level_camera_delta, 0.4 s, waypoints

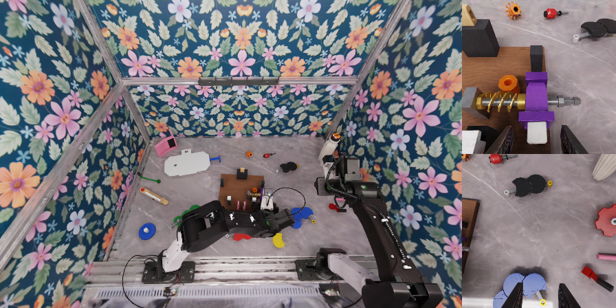R 367 673 394, -2 82 57, 100 0 3, 32. L 154 816 387, 6 50 86, 100 1 -7, 44. Camera 883, 0 77 64, 100 0 0

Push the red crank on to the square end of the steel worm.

R523520497489484493500 L498489489500500500501
